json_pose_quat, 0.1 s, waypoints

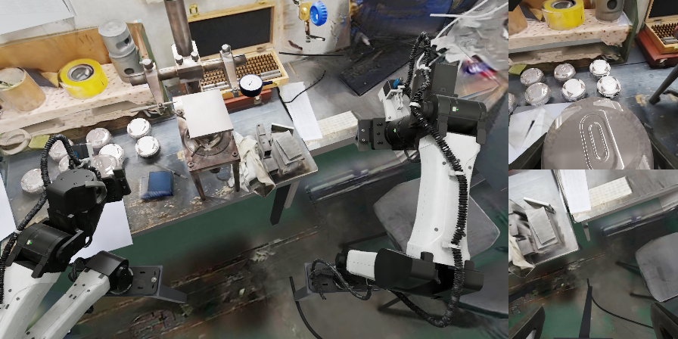R 271 -350 310, 46 1 -89, 2 -100 0, 94. L 224 311 244, 87 18 -46, 18 -98 -3, 83. Camera -100 -38 847, 48 -3 -88, -2 -100 2
{"right": {"position": [0.271, -0.350, 0.310], "rotation": [0.004, -0.971, -0.011, -0.238], "gripper": 0.094}, "left": {"position": [0.224, 0.311, 0.244], "rotation": [0.059, -0.851, -0.073, -0.517], "gripper": 0.083}}

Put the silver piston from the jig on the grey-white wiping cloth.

{"left": {"position": [0.242, 0.335, 0.230], "rotation": [0.036, -0.832, -0.041, -0.552], "gripper": 0.041}}
